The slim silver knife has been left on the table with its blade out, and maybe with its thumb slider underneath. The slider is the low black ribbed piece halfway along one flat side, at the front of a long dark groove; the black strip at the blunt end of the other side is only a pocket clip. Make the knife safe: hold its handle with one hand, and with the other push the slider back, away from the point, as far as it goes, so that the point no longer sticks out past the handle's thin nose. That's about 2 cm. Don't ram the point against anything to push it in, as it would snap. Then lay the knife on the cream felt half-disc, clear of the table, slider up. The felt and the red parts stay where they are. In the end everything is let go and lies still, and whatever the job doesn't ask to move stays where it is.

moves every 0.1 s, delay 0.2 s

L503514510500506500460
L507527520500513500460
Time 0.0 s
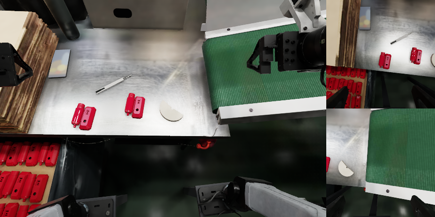C564 R561570313495588547600501509095 L424567299495587550599499512095

L513548534499523500464
L517558546501531500484
L519564555503536500491
L520564560505538500500
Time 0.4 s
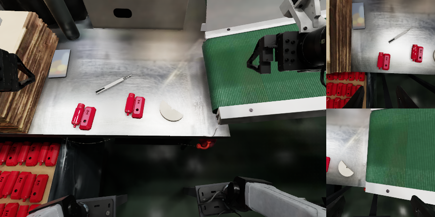C564 R561570313495588547600501509095 L425575302499588547600499504049

L521561561507540500500
L522560561508540500500
L522562558507541499500
L523564555507541499500
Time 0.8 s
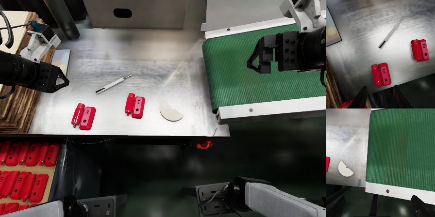C564 R561570313495588547600501509095 L430601319518590540594496467040

L524560546506539498500
L524551540508536498500
L521534529509529498500
L518525520507524498500
